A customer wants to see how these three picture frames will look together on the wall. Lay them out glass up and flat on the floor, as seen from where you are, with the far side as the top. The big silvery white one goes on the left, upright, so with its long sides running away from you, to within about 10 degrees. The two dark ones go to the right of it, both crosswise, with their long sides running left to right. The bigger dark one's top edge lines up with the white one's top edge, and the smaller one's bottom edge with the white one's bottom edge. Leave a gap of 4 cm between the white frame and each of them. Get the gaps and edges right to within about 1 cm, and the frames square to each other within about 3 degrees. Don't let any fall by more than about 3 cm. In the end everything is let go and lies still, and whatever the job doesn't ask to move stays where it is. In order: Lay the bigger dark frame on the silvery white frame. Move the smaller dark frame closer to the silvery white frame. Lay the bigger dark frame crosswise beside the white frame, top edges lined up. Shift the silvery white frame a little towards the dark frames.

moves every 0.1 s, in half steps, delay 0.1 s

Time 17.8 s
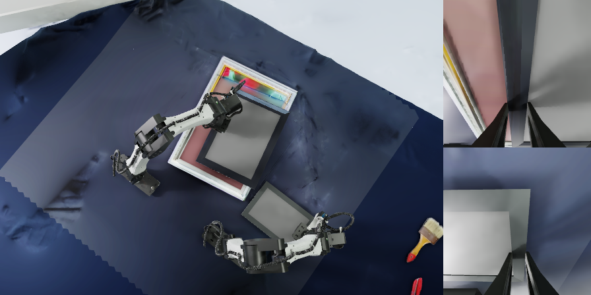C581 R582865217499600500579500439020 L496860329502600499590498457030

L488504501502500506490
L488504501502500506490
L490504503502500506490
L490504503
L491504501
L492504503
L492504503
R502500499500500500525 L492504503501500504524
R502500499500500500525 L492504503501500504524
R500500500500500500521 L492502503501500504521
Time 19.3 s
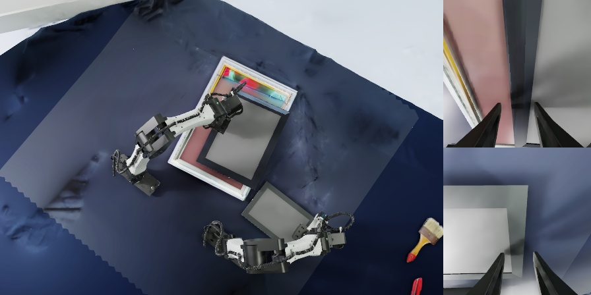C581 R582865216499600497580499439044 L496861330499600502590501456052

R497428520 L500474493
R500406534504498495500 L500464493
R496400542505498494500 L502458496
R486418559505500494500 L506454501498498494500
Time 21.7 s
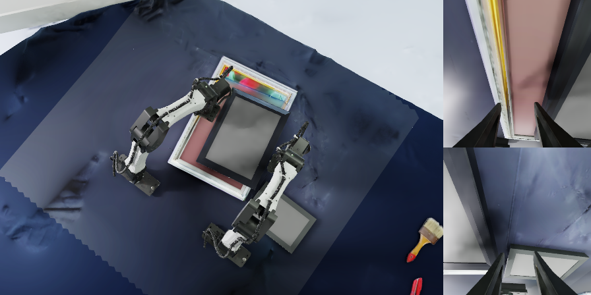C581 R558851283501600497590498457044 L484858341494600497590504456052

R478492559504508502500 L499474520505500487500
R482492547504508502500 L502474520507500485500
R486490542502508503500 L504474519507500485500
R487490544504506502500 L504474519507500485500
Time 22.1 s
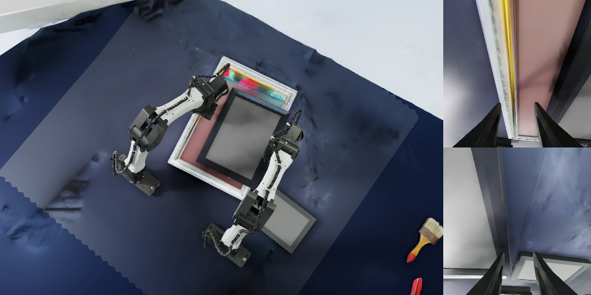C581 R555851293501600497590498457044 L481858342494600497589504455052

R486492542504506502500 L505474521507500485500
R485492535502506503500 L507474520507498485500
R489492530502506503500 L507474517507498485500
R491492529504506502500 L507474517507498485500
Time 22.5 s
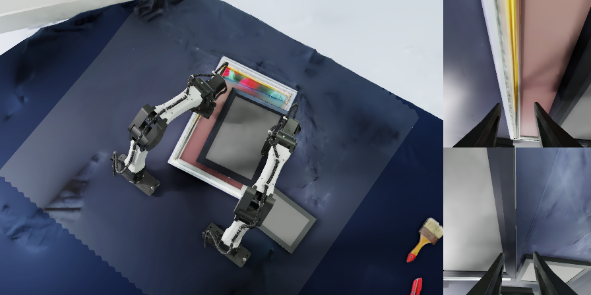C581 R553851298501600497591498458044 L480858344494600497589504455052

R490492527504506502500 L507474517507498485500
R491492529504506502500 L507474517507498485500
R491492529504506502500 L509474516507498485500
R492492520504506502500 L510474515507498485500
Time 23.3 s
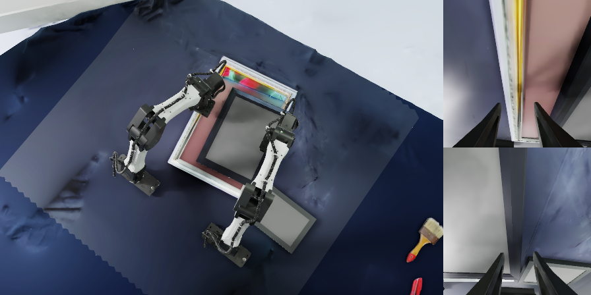C581 R552851301501600497591498458044 L480857345496600499589503455052

R496492512504506502500 L507488503503500493500
R498494511 L504498499
R497498507
hold
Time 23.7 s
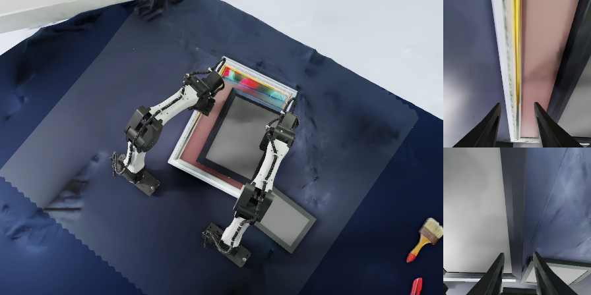C581 R551850302500600498590499456044 L481855346500600501590501455052

hold
hold
hold
hold
R500508503500498500511 L498510501498500501531
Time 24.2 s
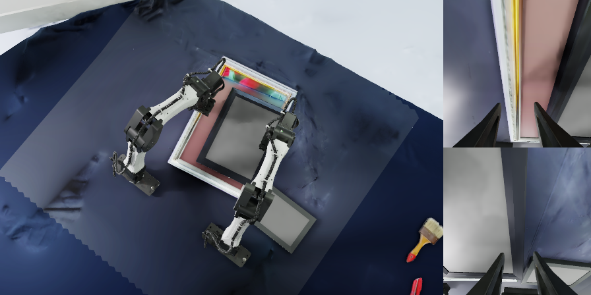C581 R551851302500600498590500455044 L481855346500600501590500455052

R498516504500498500511 L498518501500500500531
R499528506500498500506 L498530501500500500517
R499534506 L498536501
R501538504 L502536503
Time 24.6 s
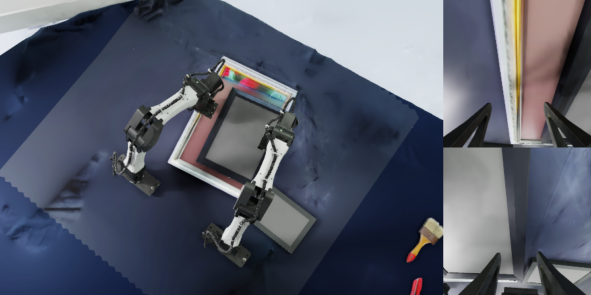C581 R551852302499600497590500456055 L480857346500600500590500456082

R501534502 L503528505
R502532503 L502528503
R501528504 L501530502
R502530503 L500534500
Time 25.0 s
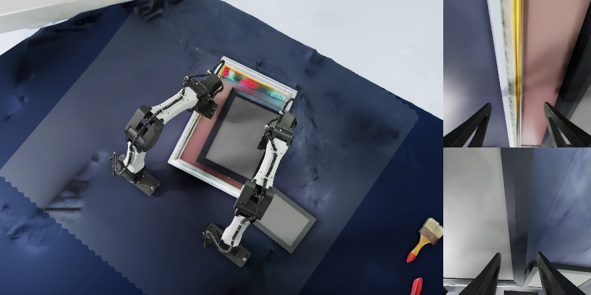C581 R551855303499600497590500456055 L480860346501600502590500456082

R501532502 L500536500
R501534502 L500536500
R501530502 L498536501496500505500
R501524502 L497534500495500506500
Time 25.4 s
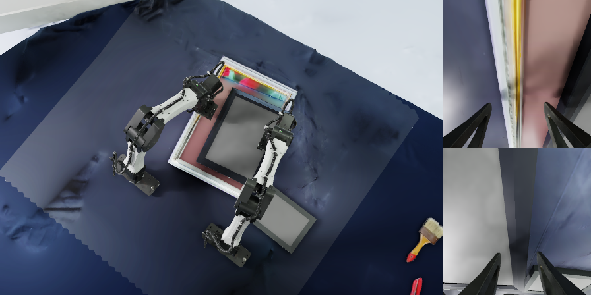C581 R551858303499600497590500456055 L480861346502600502590500456082

R501518502 L496532498495500506500
R501514502 L495532496495500506500
R500514500 L496530498495500506500
R499514498 L495530496495500506500
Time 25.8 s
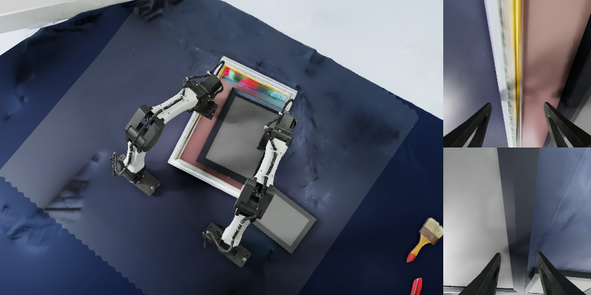C581 R551859303499600498590500456055 L481862346502600502590499456082

R500512500 L495526496495500506500
R501506502 L497514500
R500504500 L500508500
R500504500 L500508500
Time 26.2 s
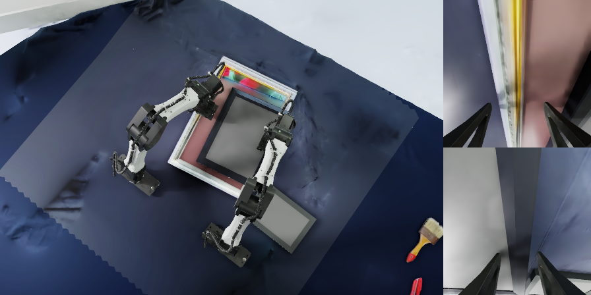C581 R551860303499600498590500456055 L480864346501600501590500456082

R500504500 L500508500
R500504500 L500506500
R500504500 L500506500
R500504500 L500506500
R500504500 L502506499
R499504498 L502506499
R499504498 L502506499
R500504500 L502506499
R500504500500500500460 L502506499498500501460
R500504500500500500460 L502506499498500501460
R507504495498500497464 L496506501501500504460
R504506495497500500472 L497506500500500503460
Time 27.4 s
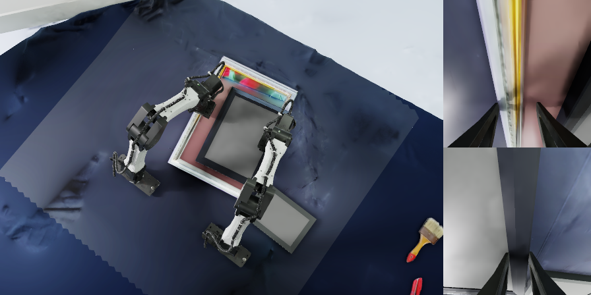C581 R550860303498600499590501456029 L481864346501600500590499456058

R503506493497500500472 L497506500500500503460
R504506495497500500472 L497506500500500503460
R504500495 L497506500
R504494495 L497506500
R504492495 L497506500
R502486496 L497506500
R503480498 L497506500
R503474498 L497506500
R503474498 L497506500
R503474498 L497506500
R503474498 L497506500
R503474498 L499506498
R503474498 L497506500
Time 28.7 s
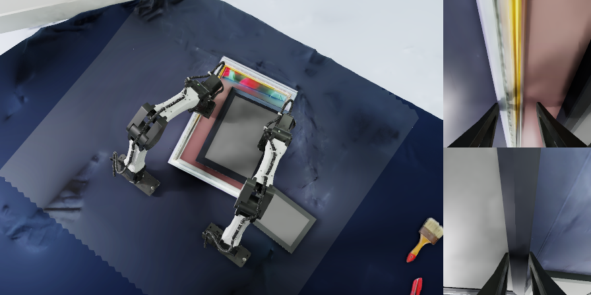C581 R550859303499600499590500456029 L481864346501600500590499456058

R503478498 L497506500
R500484497 L497506500
R498488501 L497506500
R497490502 L497506500
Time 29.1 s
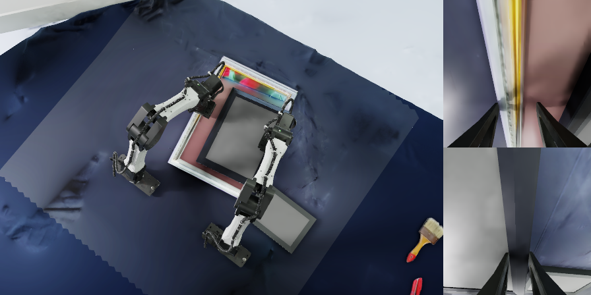C581 R551858302500600497590498456030 L481864346501600500590499456058

R496492505 L497506500
R496494505 L497506500
R496494505 L497506500
R499494506 L499506498
R499494506 L497506500
R497494507 L497506500
R496494505 L497506500
R496494505 L497506500
R499494506 L497506500
R499494506 L497506500
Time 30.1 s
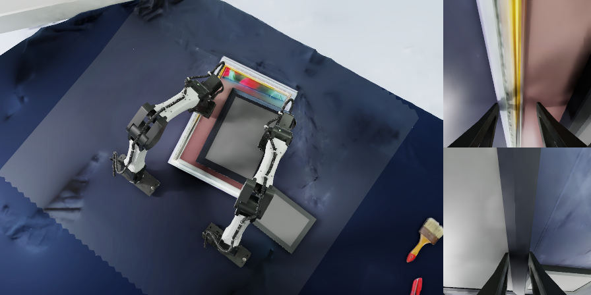C581 R551857302500600496590499456030 L481864346501600500590499456058

R499494506 L497506500
R501494504 L499506498
R501494504 L497506500
R502494503 L497506500
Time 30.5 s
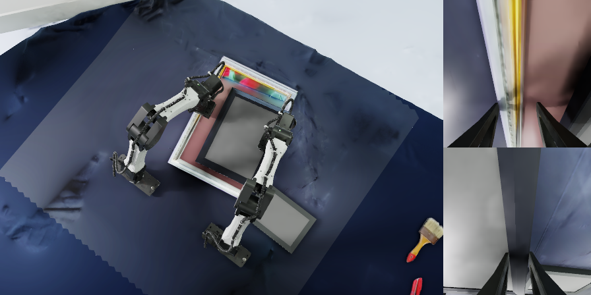C581 R550857302499600497590500456030 L481864346501600500590499456058

R502496503 L497506500
R502496503 L497506500
R502496503 L497506500
R502496503 L497506500
R502496503 L497506500
R511494492504508499490 L499506498
R521492481506516501490 L497506500
R537494462507528503490 L497506500
R550500440506542505490 L497506500
R557510428503550505490 L499506498
R555514429501552504490 L497506500
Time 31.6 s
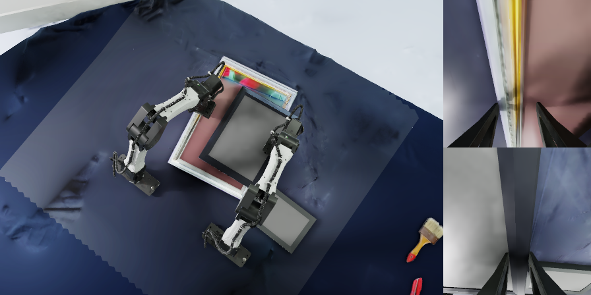C581 R556854297498600501584503445030 L481864346501600500590499456058

R547514438501552502490 L497506500
R541514444501552502490 L499506498
R538512446501552502490 L497506500
R541510447500552500490 L497506500
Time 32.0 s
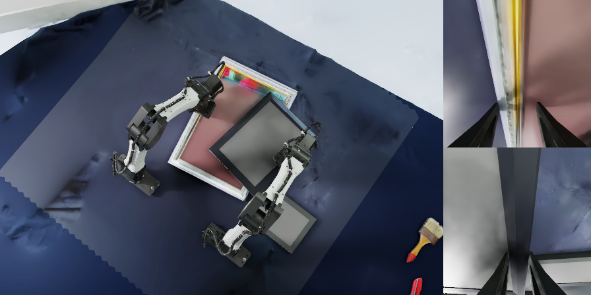C581 R564855286497600501567503426030 L481864346501600500590499456058

R541512447502554499490 L497506500
R539512448502554499490 L497506500
R539512451500554500490 L499506498
R539512455500554500490 L497506500
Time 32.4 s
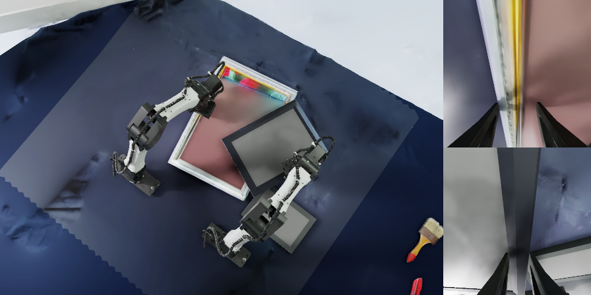C581 R570855278497600502546503411030 L481864346501600500590499456058

R538512461500554497490 L497506500
R537512462500554497490 L497506500
R536512465500554497490 L497506500
R539512465500554497490 L499506498
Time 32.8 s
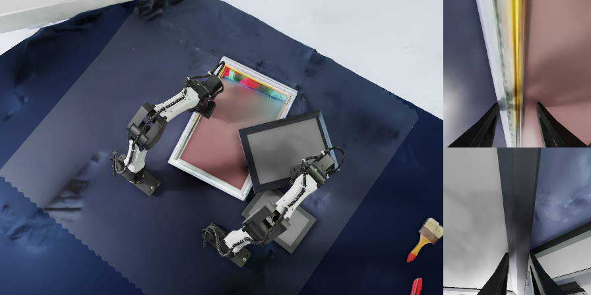C581 R576855272497600502522503402030 L481864346501600500590499456058

R541512468500556497490 L497506500
R542512473499556496490 L499506498
R544512479499556496490 L497506500
R546512482499556496490 L497506500
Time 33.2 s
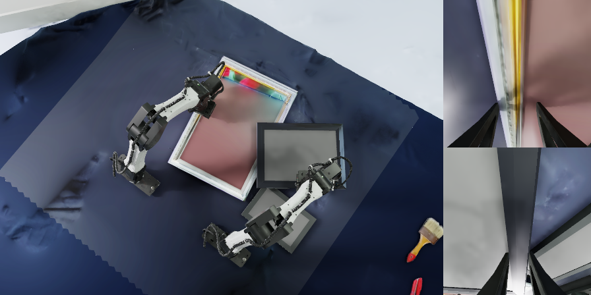C581 R580855267497600502496502400030 L481864346501600500590499456058

R554512486499556496490 L497506500
R557514487499556496490 L497506500
R556532490496556498490 L497506500
R549550490494554502490 L497506500
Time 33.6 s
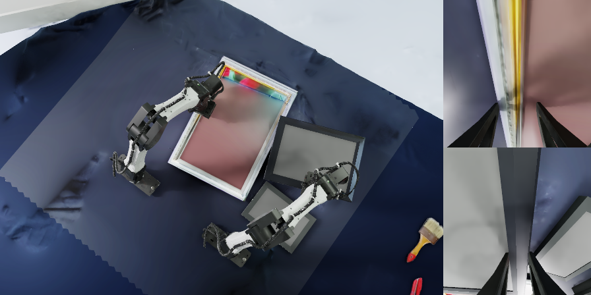C581 R587851266501600506468506406030 L481864346501600500590499456058

R537558491492542503490 L497506500
R532558490492536503490 L499500498
R534550493493530500490 L497496500
R539546497493526497490 L497492500
